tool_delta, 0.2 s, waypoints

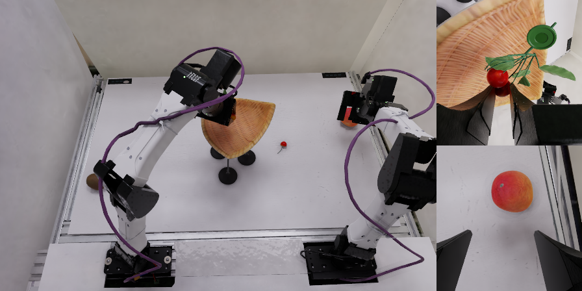R 471 786 563, 17 74 65, 97 -1 -25, 87. L 16 599 440, 12 89 44, 33 -45 83, 20. Camera 888, -2 87 50, 100 2 0

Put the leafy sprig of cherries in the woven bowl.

R498505511499500499501 L500512496494501498480
